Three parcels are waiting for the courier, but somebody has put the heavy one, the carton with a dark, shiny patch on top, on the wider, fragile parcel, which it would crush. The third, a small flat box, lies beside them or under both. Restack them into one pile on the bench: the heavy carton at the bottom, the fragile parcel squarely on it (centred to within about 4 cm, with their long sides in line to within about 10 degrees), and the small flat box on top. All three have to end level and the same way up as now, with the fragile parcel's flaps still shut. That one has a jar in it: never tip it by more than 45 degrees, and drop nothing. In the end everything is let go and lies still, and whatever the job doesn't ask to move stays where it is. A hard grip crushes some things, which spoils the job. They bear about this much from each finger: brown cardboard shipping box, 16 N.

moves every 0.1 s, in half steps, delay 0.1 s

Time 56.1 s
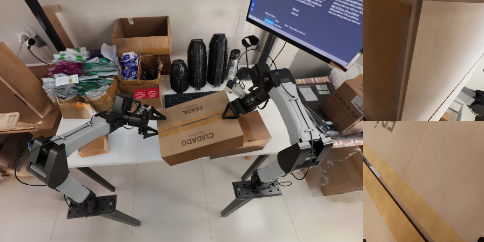C557 R541661360443582500566545560092 L476678360589546500545413523092

R483470479504490536500 L555448479502514496500
R483470479506490536500 L555450479502514496500
R481470481506492536500 L557452479502514496500
R481468483506492536500 L559454479502514496500
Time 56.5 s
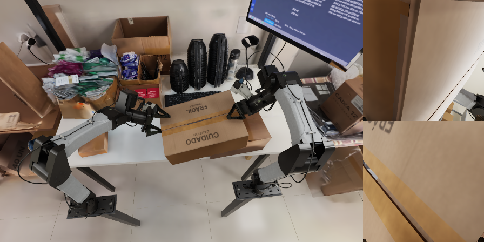C557 R546662360440580503566547559092 L480674360587550500548415522092

R481466485508494536500 L559456477502514496500
R479466487508494536500 L559456477502514496500
R477466487510494537500 L559456477502514496500
R477466489510494537500 L559458477502514496500
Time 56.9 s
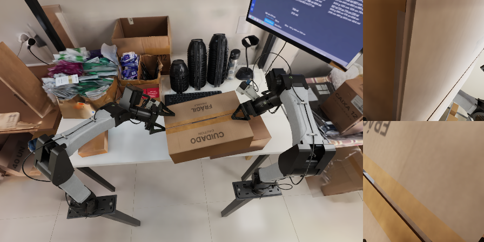C557 R550663360438578506567548556092 L485671360585553500552417521092

R477466489512496539500 L561458477504514496500
R474466491512496539500 L561458477504514496500
R474466493514496539500 L561458477504512496500
R472464497516496539500 L561462477504512496500
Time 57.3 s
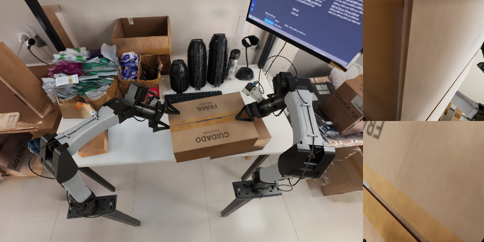C557 R555665361437577510569550553092 L489668360582557501556419519092

R470464498516496541500 L561464477504512496500
R470462498518496541500 L563466479504512496500
R468462500518496541500 L563468481504512496500
R470464500516496539500 L563468479506512496500
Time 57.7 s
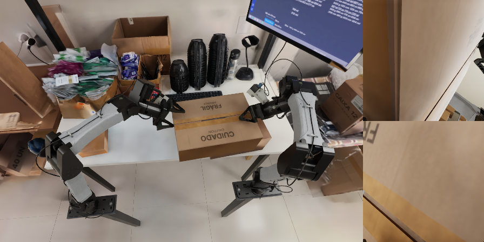C557 R559667362435575515570550551092 L494666360580560502559421517092

R472468503514496539500 L563466479506512494500
R476466503514496537500 L565466477508514492500
R478464505514498535500 L567466478509514490500
R480464507512498533500 L569466476509514488500
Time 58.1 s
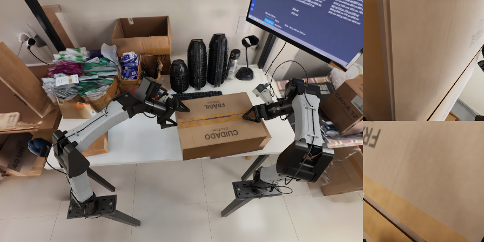C557 R563667364434572521571550550092 L499665361577564504563424515092

R481462509512500533500 L569466476509514488500
R483464509512500533500 L570466474509516488500
R483466511512500533500 L571468474509516488500
R483466511512502533500 L571468474511516489500
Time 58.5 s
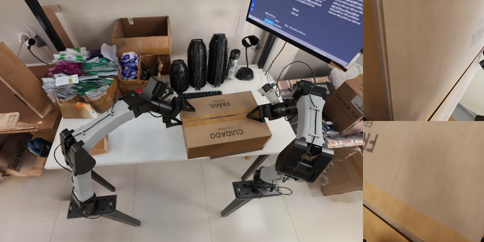C557 R569667365435571527573549547092 L504665362576565506564424512092

R485468511512502533500 L572468472511514489500
R485468511514502533500 L572468472511514487500
R485470513514502533500 L572468472511516487500
R487472513514502531500 L572470472511516487500
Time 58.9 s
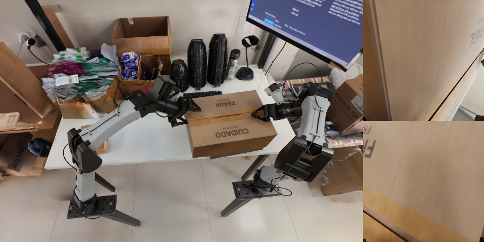C557 R573667366436569532575549544092 L509664363575566509565424509092

R487472515516502531500 L574470472511516487500
R489470517516502529500 L574470468511516487500
R489466517518502529500 L574470466511516487500
R491466518518502529500 L572472464511514487500
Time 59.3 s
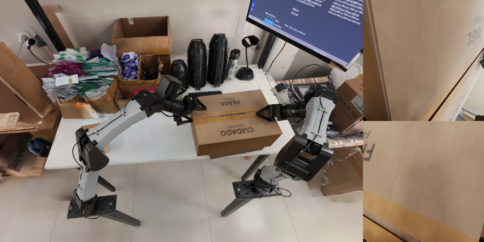C557 R579667368438568539578548541092 L515664365575565513565424504092

R491466518519500527500 L572472464511514487500
R493470520517500525500 L574472464511514487500
R495470520515498523500 L574472466511514487500
R493470518513498521500 L574476462511514487500
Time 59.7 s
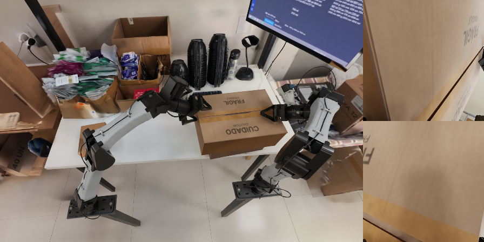C557 R584667369438566543579547540092 L520663365575565517565424501092

R491472516511496519500 L570478460511512487500
R485472513509494519500 L564478461509512488500
R483472513509494519500 L562476461509512486500
R477472511509494519500 L550478465507512488500
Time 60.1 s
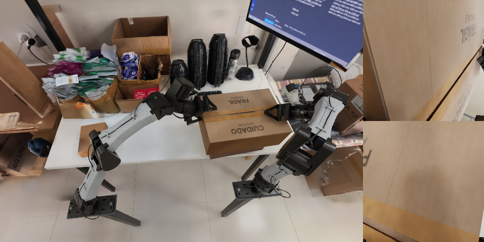C557 R588667370440566545579546539092 L525663365574564520565424498092

R471470510507494518500 L542482466505510490500
R470474508505492518500 L536488472504508492500
R468476506503492518500 L529496476502508494500
R476482507503494516500 L523506483500504496500
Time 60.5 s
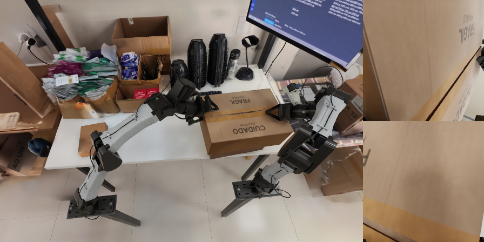C557 R590668370439566544579547540092 L526662365574564522566425497092

R482488505501496512500 L517514489500502498500
R482488505501498512500 L517514489
R490488507501500512500 L507510484498504498500
R497488510499502510500 L501500482498504496500
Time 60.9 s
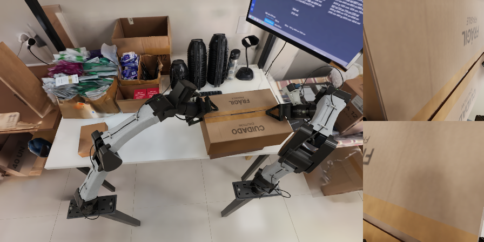C557 R590668370439566543579547540092 L526665366572565524567426498092

R501488510499502510500 L495498482498502498500
R507488512502504508500 L489498481
R509488513504504506500 L485498481
R513488513504506504500 L479498483496500502500
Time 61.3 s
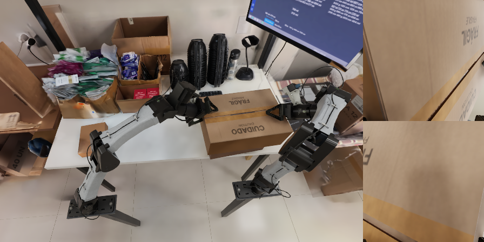C557 R590669371437566542578550538092 L526666365573564524566425497092

R517486515506506502500 L475496489
R511484515506504502500 L478494493
R507484512506502502500 L482494495
R503484512 L486494497
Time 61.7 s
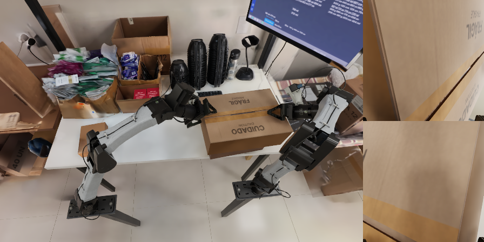C557 R592669371438566543578550537092 L524666364573564523567425497092

R503486512506502502500 L486496497
R503486512 L486494497
R503486510 L486494497
R502486508 L490494497
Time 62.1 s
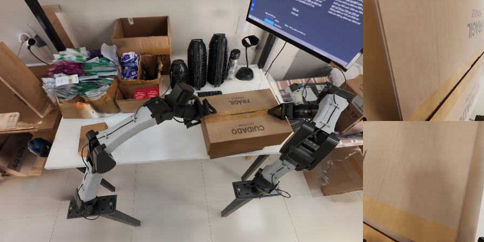C557 R592668371438566543579549537092 L524666363573565523567426497092

R500490508 L492494500
R498494506
R498496502 L498504500
L500506500
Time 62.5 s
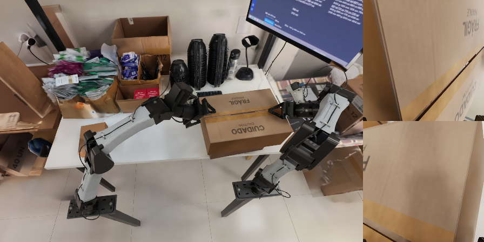C557 R592667372438564545578549538092 L523665363573564523566425497092

hold
hold
hold
R518494503500504498500 L470502504502504506500
R536486506504510494500 L439504509503510512500
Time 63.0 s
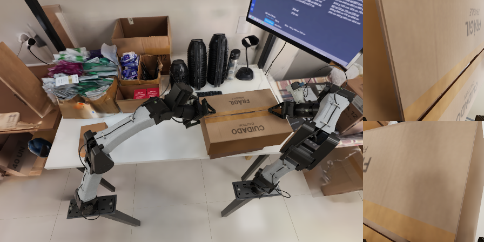C557 R593667372438564545578549538092 L523666363573565522567426498092

R548480507504514494500 L415502514507514514500
R532486504502510496500 L437492521512512509500
R534488504504508494500 L437496517512516509500
R538486504504510494500 L433510508511520513500
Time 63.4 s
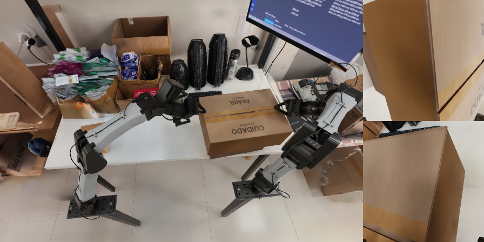C557 R599664374443564551582546534092 L512666364569569520572430494092

R548480505506512492500 L417518512509520517500
R532486504504508494500 L439510515509516511500
R532488504502506494500 L439506515511516511500
R538486504504508494500 L433514508511520513500
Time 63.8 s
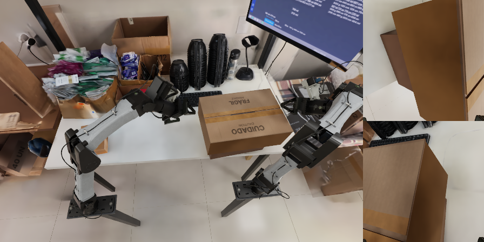C557 R606661375448564556585542531092 L501668365565574517576436488092

R550482507504510492500 L417520510511520515500
R534488502502506494500 L439512513512516509500
R516496501 L439512511512518509500
R502502498 L434518506509520513500
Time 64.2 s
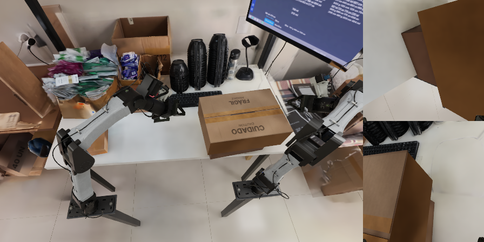C557 R612658377453565560588538528092 L489670366561578515579442480092

L417524510509520515500
L441516513510516509500
R500502496 L441516511510518509500
L434520504509520511500
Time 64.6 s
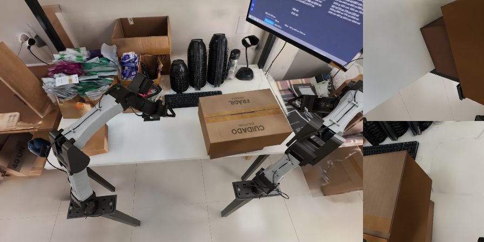C557 R612658377453565560588538528092 L478673367557581513581448474092

L417526508509520513500
L439516511510516509500
L441516509510518509500
L434522504507520510500
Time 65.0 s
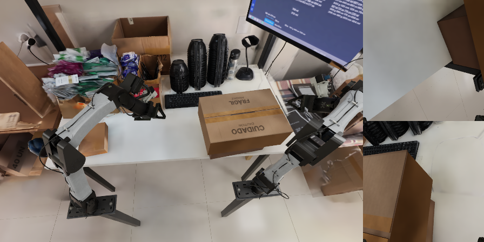C557 R612658376453565560588538528092 L467676368552584511582453468092

L416528506507520512500
L439520509508516508500
L442520505508518508500
L434522502507520510500
